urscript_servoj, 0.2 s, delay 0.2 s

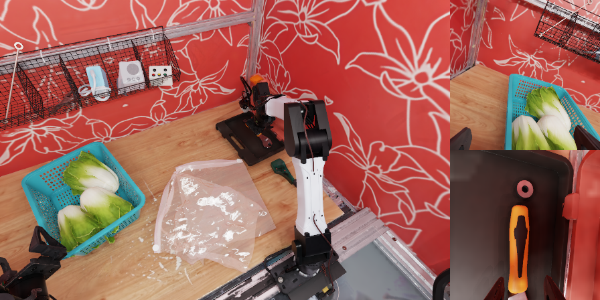R joints -17 128 97 -31 5 -30, 506 -475 46, 43 -22 -88, 13 -94 30, 37. L joints -15 37 10 25 -24 -21, 284 293 214, 99 15 -3, 15 -92 36, 94. Camera -88 2 742, 59 -32 -75, -47 -88 1
servoj([-0.2952, 2.2335, 1.6964, -0.5476, 0.0943, -0.5300]) # right
rq_move(154) # right
servoj([-0.2693, 0.6502, 0.1764, 0.4416, -0.4130, -0.3669]) # left
rq_move(0) # left

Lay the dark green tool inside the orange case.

servoj([-0.2882, 1.9353, 1.4619, -0.6021, 0.0905, -0.5202]) # right
rq_move(151) # right
